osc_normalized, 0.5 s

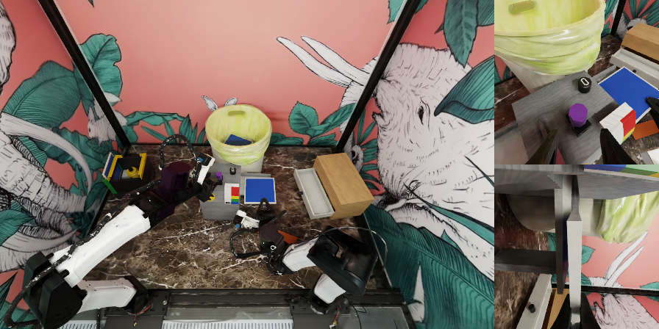R 307 -124 157, 100 1 -4, 4 5 100, 7. L 336 64 268, 71 -53 -46, -60 -80 0, 42. Camera -122 -35 904, 63 -3 -77, -1 -100 3

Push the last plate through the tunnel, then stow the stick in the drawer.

[0.000, 0.000, 0.000, 0.001, 0.001, 0.008, 1.00, -0.001, 0.001, -0.002, 0.002, 0.003, 0.000, 0.12]
